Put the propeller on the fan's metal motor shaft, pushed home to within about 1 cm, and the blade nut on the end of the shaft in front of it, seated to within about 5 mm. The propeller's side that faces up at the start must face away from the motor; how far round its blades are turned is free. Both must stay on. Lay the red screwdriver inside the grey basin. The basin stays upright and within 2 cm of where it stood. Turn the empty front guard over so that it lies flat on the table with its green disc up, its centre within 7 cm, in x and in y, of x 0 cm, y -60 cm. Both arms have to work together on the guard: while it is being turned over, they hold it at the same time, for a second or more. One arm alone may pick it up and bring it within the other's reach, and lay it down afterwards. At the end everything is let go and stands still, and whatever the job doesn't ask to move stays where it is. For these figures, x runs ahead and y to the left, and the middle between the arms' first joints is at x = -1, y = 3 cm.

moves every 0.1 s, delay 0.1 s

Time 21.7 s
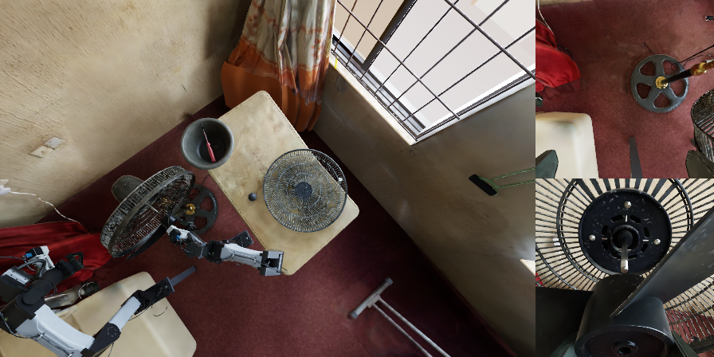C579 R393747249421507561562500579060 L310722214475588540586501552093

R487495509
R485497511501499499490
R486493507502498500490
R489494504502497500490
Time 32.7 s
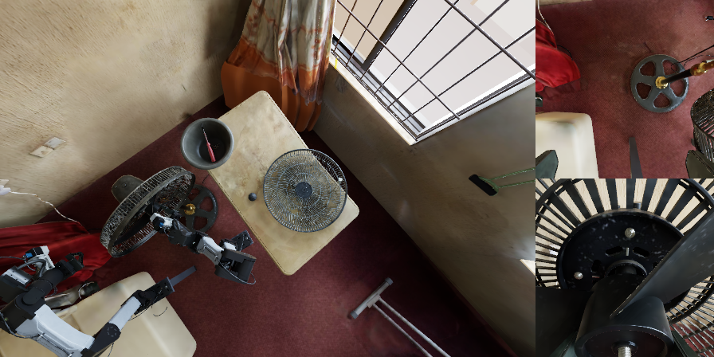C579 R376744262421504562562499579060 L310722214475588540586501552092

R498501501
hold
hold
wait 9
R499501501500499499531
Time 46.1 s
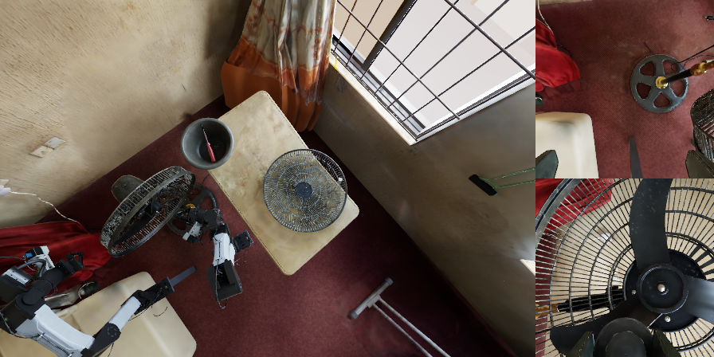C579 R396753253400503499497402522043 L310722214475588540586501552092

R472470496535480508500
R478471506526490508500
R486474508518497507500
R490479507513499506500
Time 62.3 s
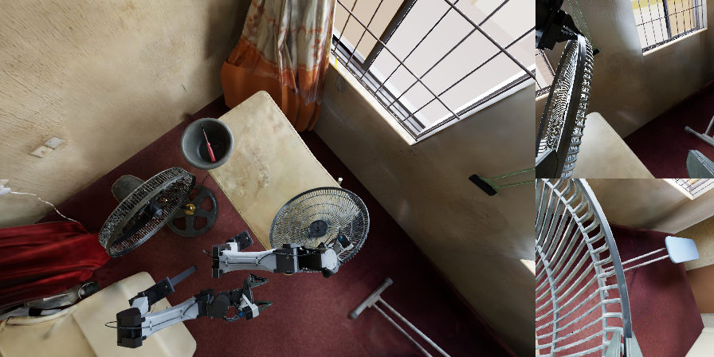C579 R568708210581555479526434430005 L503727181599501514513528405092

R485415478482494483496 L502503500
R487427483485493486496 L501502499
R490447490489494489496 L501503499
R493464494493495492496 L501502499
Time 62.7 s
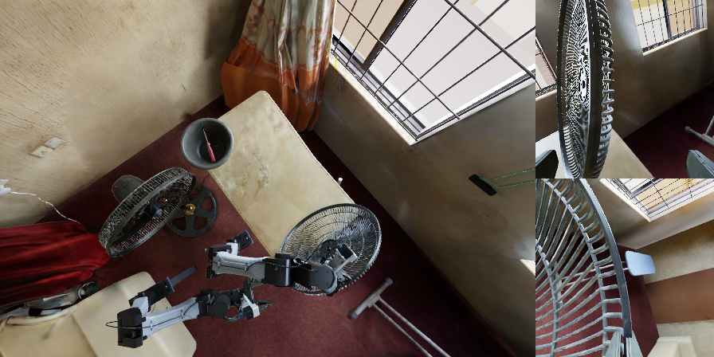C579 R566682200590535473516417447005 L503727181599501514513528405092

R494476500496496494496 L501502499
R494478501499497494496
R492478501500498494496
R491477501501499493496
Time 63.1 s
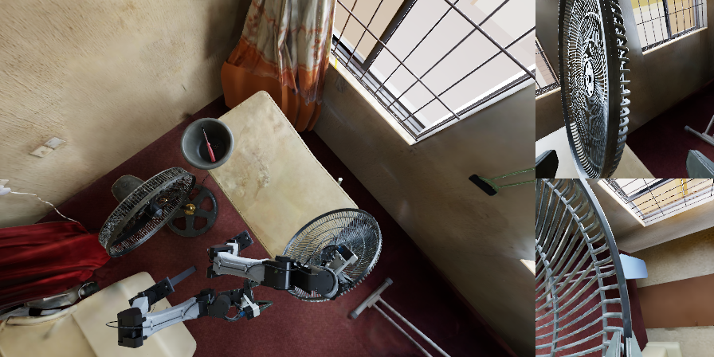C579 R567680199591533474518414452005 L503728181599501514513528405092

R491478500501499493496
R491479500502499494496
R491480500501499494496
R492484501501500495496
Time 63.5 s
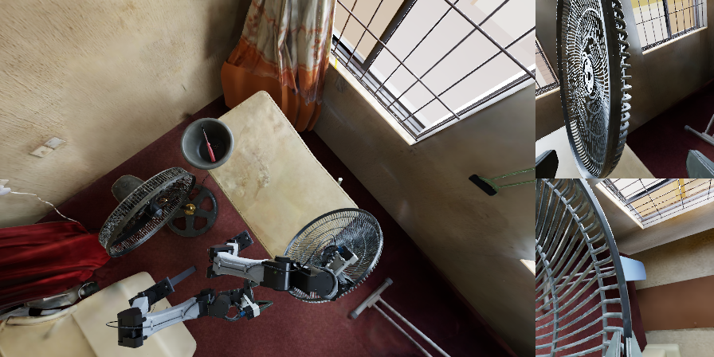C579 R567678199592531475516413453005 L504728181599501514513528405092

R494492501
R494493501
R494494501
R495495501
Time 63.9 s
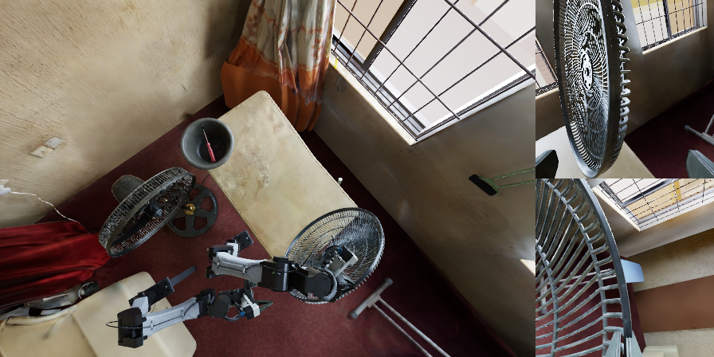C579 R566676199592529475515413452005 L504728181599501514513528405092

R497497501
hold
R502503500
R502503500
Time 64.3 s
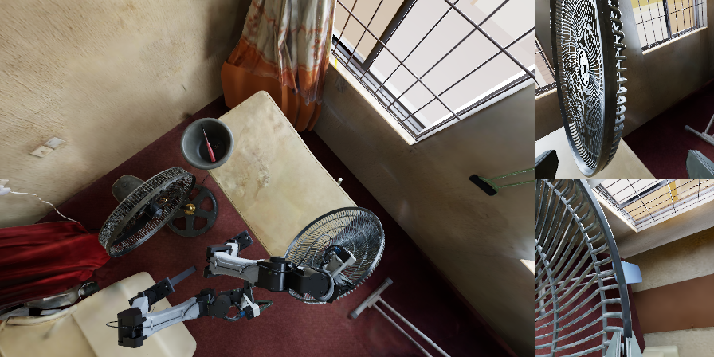C579 R564674199593528475513413452005 L504728181599501514513528405092

R502503500
R502503500
R502503500
R502503499
R502503499
R502503499
R502503500 L509498503501500500500
R502503500 L518497506502501500500
R502503500 L531495508504502499500
R502503499 L539495510505502500500
R502503499 L541497510504502500491
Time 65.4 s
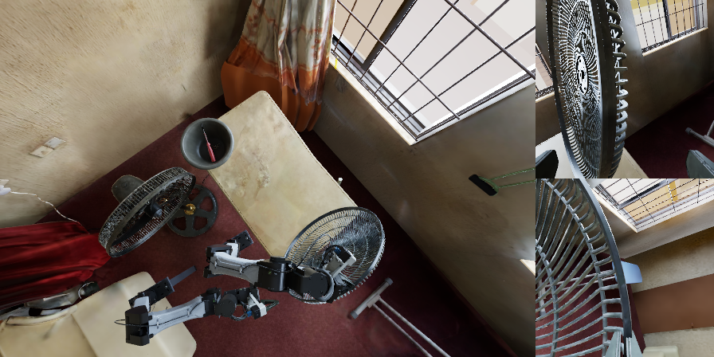C579 R564674199593528475513413452005 L511727182599501514513529405092

R502503500 L539497509504502500491
R502503500 L536497507503502499489
R502503500 L534497506502501499493
R502503500 L525499505502501499494
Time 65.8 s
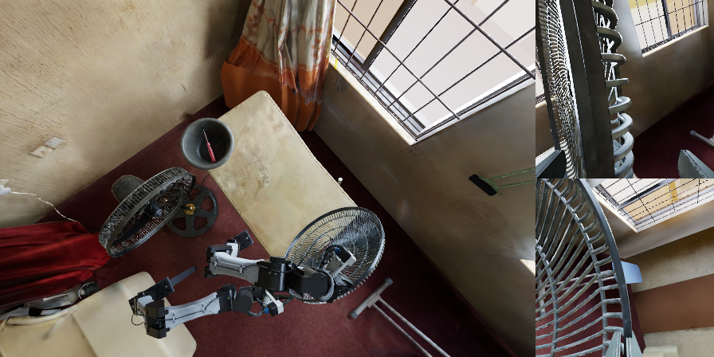C579 R564674199593528475513413452005 L526726185599501513512531406079

R502503500 L518500504
R502503500 L509500503501501500460
R501502500 L504499502501501500460
L501500501501501500460
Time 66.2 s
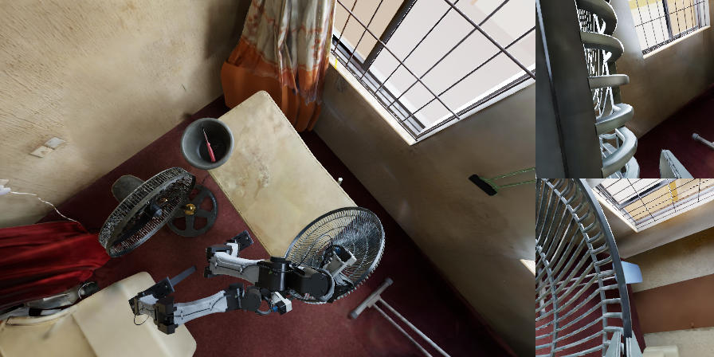C579 R565674199593528475513413452005 L531726186599501512512532406055

L501501501501501500463
L501502501501501500476
L500502501501500500483
L500502502501499500483
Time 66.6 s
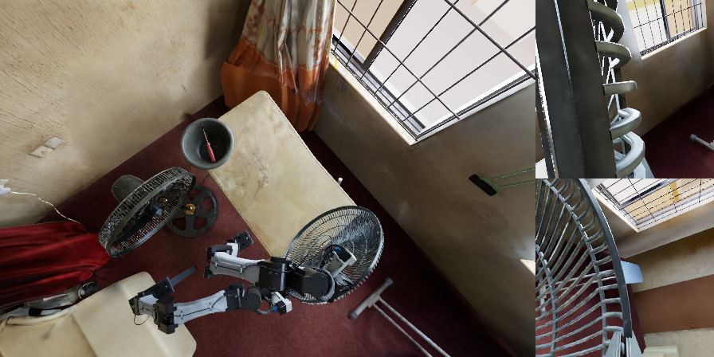C579 R565674199593528475514413452005 L532726185599501511510531406018

L500502502501499500483
L500502501
L500502501
L500502501
L500502501
hold
R496497502498500498496 L500500500499500499490
R493494504496500496496 L499499499497500497490
R484489508493500492496 L498495497493500493490
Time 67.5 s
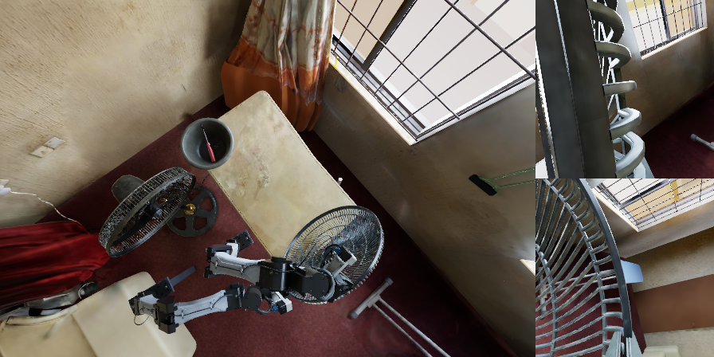C579 R565676199592528475513413452005 L532727186599500511510532406018

R476481513489500489496 L496489495490499490490
R472478517487499488496 L496485495487499488490
R472481517486499488496 L496485495486498488490
R474486516485500489496 L496488494485498489490
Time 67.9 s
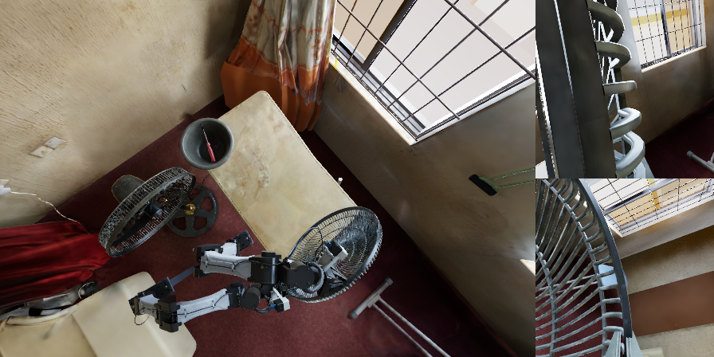C579 R559671202595515473502409459005 L532725185599490511513523404018

R476490515485500491496 L497490493484498489490
R476492514485501491496 L497490492485499489490
R476492514485501490496 L497490492485499489490
R476494515484501491496 L497490492484499489490
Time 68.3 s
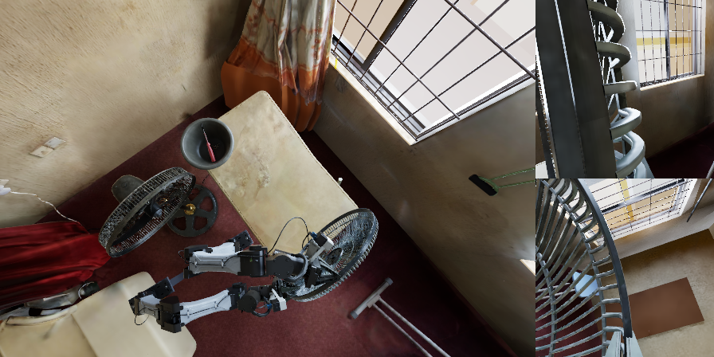C579 R552668207596498472489405471005 L532721183597479513515509402018

R476496514484501491496 L497489492484499489490
R477497513484501491496 L497489492485499489490
R478497513485501491496 L498489492485499489490
R482497510487501494496 L498490494487498492490
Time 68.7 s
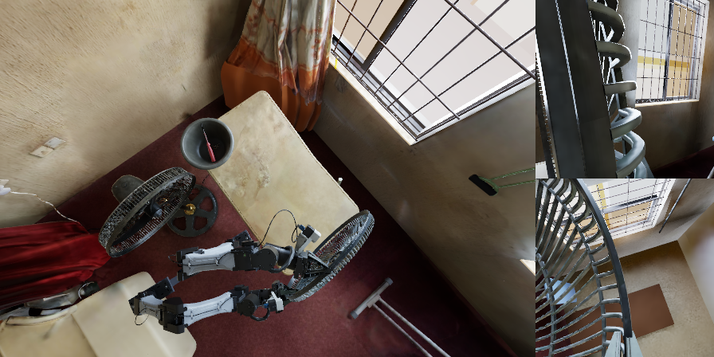C579 R545667212595482473477404483005 L531719181594469516515494401018

R485496508489501495496 L499490496490498493490
R489494505492501497540 L499490497492498495490
R491494503494501498540 L499492498494498496490
R494497502495501500540 L498491499495499497490
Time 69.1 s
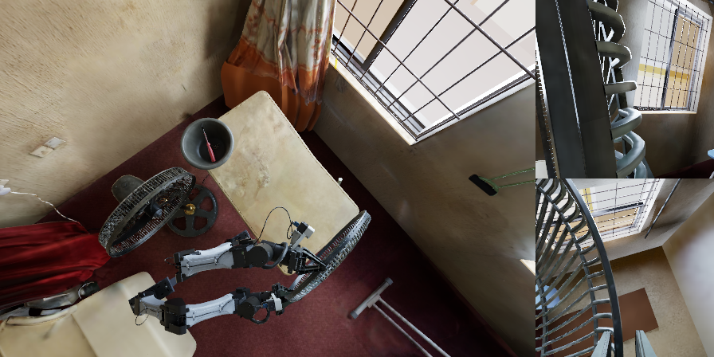C579 R542666214593474475471405490031 L531719180592467519516487402018

R496500501495501502540 L497484497496501496490
R497501501495501502539 L497482497496501496490
R499503501495501503519 L496480496498501495490
R501504501496501503500 L496479495500501495490
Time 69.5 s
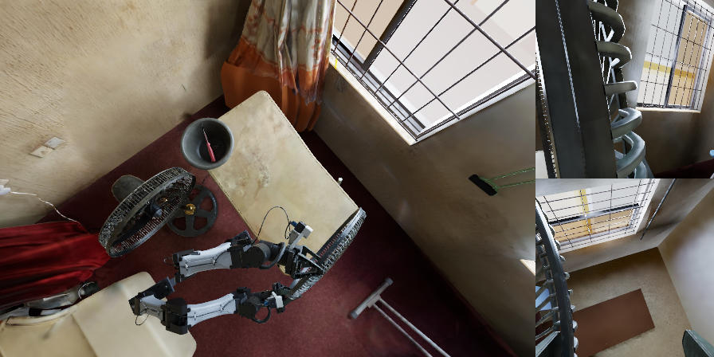C579 R540665214593472475469405491088 L532722181592469522518483403018

R501504501497501503500 L496480495501501495490
R501503501 L496480497501501496490
L496481497502501496490
L497483497502501497490
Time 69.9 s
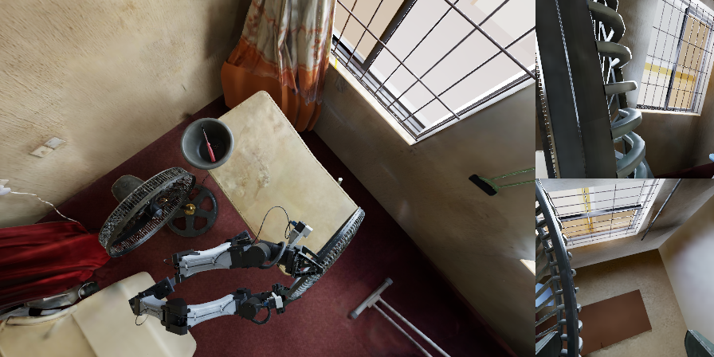C579 R541665214593473475471404495089 L532721181592468524518482403018

L497486497502501497490
L497489497502501498490
L498492497
L498493497
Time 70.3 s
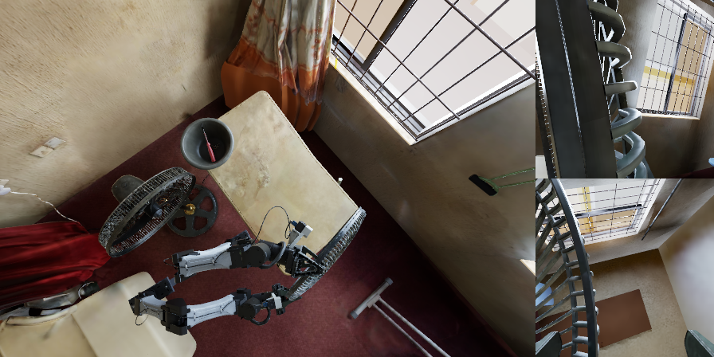C579 R541666214593474475471404495089 L532719181591466523518481403018

L498493497
L498493498
L498493499
L498493499
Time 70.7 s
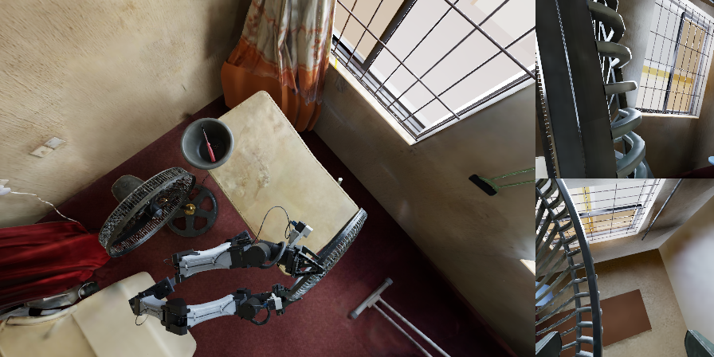C579 R541666214593474475471404495089 L532719180591466522517483403018

L498493500
L498494500
L499496500
hold
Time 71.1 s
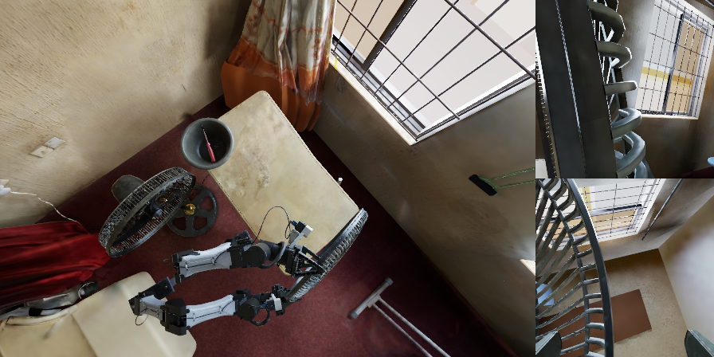C579 R541666214593474475471404495089 L531717180591465522517483403018

hold
L501503500
L501502500
L501503500
L501502500
L500502500
L500502500
L500502500
L500502501
R493503509500496500500 L500502501
R485506517500492500500
R472507530500486499500
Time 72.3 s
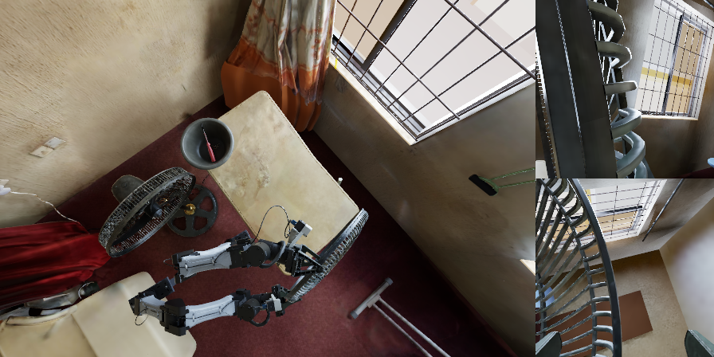C579 R540666216594474477472404494089 L531717180591465522517483403018

R463508538500481499500 L500502501
R466489538500480500480
R472470533500481500480 L500502501
R476445528501482498470 L500503504498500499490
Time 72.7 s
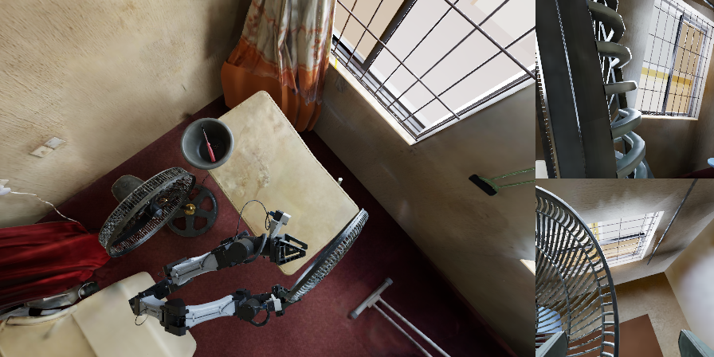C579 R528666227597475495475404488076 L531717180591465522517483403018

R480436527501482497480 L500504507496499498490
R488449530501482498489 L499509520489498493490
R494465535500483499500 L498514533482496489490
R498479539499483501500 L498524545476495487490
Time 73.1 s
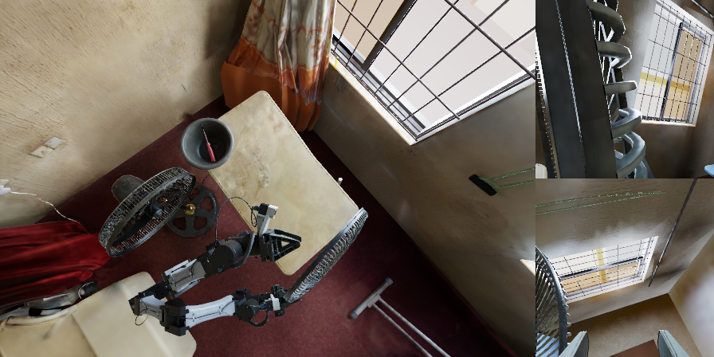C579 R522648235596474511476404483050 L530714180589460523515478404018

R499485539499483502500 L502541555473494488490
R497487538499484502500 L504557563470494490490
R494486537499484502500 L504564566469494491490
R492486537499484502495 L501561564468495489490
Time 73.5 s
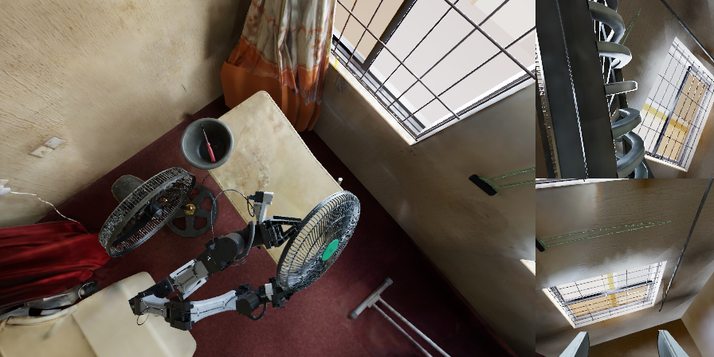C579 R523644246594479525483403482050 L527711190580450535513457411018

R491486537500484501495 L497553560469496485490
R489488537500483501500 L494547557469496483490
R488490538499483502500 L493546556470496482490
R487492540498483503500 L492549557470496482490
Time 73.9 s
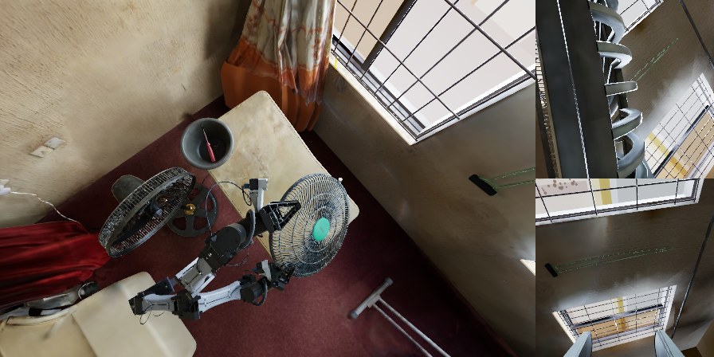C579 R522641259590483540490402482046 L525721207569453554510431428018

R484489538500483502500 L492554557470497482490
R481490537500483502500 L491559558470497483490
R480493539499483502500 L490560558470497482490
R480495536499484502494 L491561552473497483490
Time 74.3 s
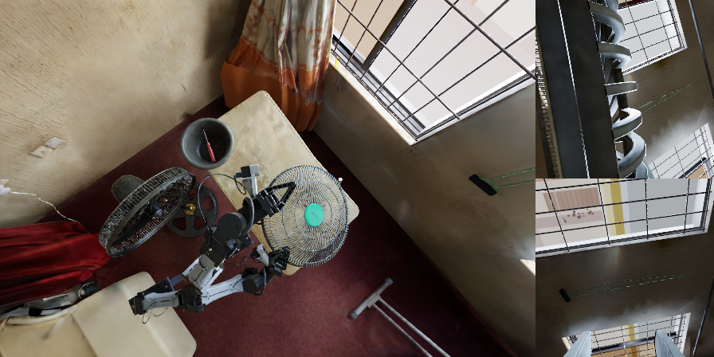C579 R517640273582490557499401484046 L521726223555458572496412452018

R482496533499485502494 L492562546475498484490
R487496521500489501500 L497566533481499490490
R491496513501493500500 L502571523486500495490
R494497506501495500500 L506574515489501499490
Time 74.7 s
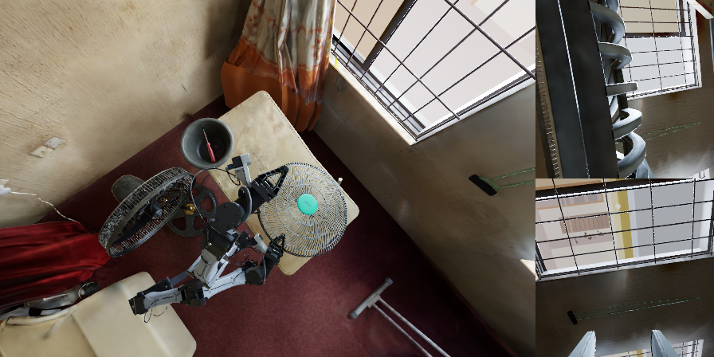C579 R513640282575493566503401486041 L517734234546466582485406469018

R495497504501496500500 L507577511490502502490
R497498503500497500500 L505571509490502504514
R498499503 L502563507490502505507
R498499504 L501556505491501506513
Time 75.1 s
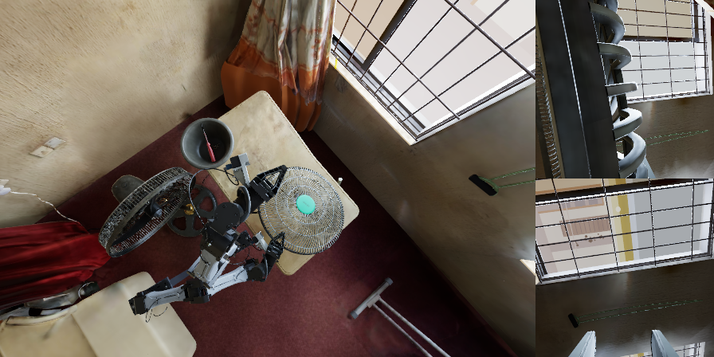C579 R512639282574493567504401485041 L518746236545471585484404476019

R498499504 L500554505491501508505
R498499503 L499541505493500506500
R498499502 L499535506494500505500
L498529507495499505500
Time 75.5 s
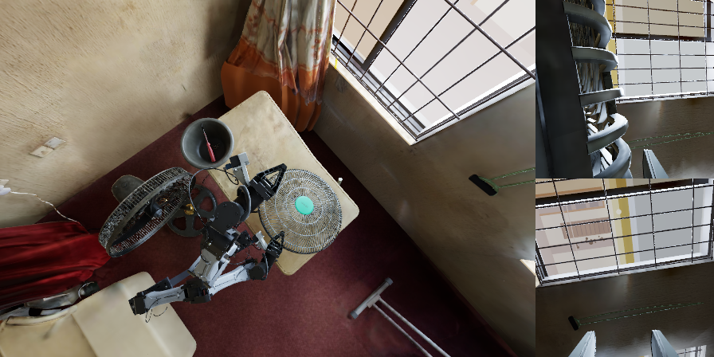C579 R512639283573493568504401485041 L518754236547476585486403481032

L498528507495499505500
L498528507495499505500
L498528506496499505500
L498525505496499504500
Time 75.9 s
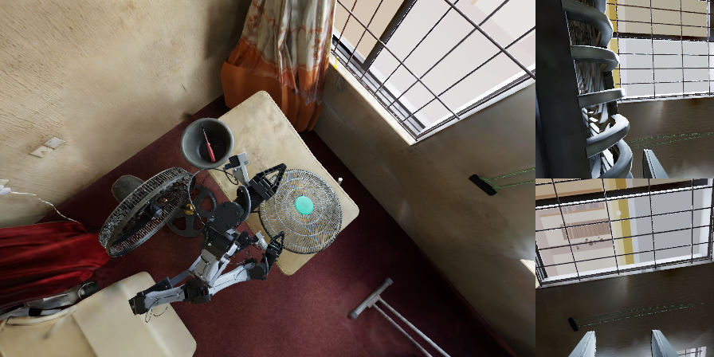C579 R512639284572493569504401485041 L519755236547478585487402483032

L499519504497499503500
L498513504
L498508503
L499508503
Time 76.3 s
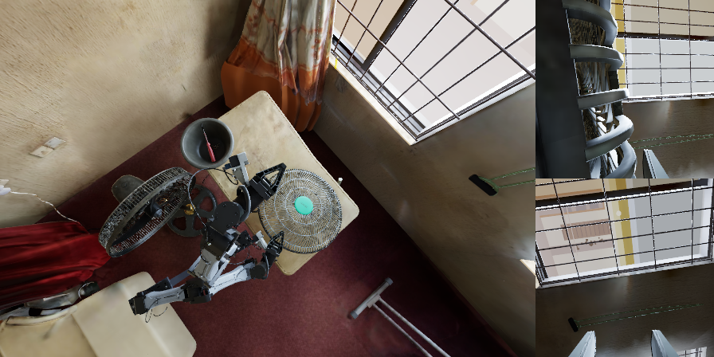C579 R511639284572493569504401485041 L519759236548481586489402485032

L499506503
L499505503
L499505502
L499505502
L499505502
L500505502
L500505501
L500504501
